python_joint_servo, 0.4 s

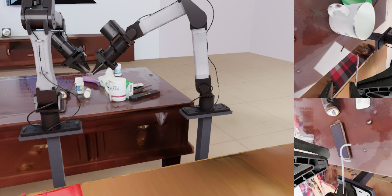R joints 65 99 72 -18 -4 88, 195 129 158, 25 68 -69, -26 -64 -72, 6. L joints -8 91 71 -76 42 12, 238 161 159, -17 -65 -74, -24 -70 67, 22. Camera -889 218 424, 90 -27 -34, -29 -96 0
right.servo_j([1.128, 1.726, 1.265, -0.312, -0.068, 1.530])
right.gripper.move(0.006)
left.servo_j([-0.141, 1.591, 1.248, -1.323, 0.733, 0.206])
left.gripper.move(0.022)

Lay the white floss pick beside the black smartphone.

right.servo_j([1.123, 1.750, 1.244, -0.306, -0.075, 1.506])
right.gripper.move(0.001)
left.servo_j([-0.144, 1.594, 1.255, -1.317, 0.784, 0.208])
left.gripper.move(0.023)
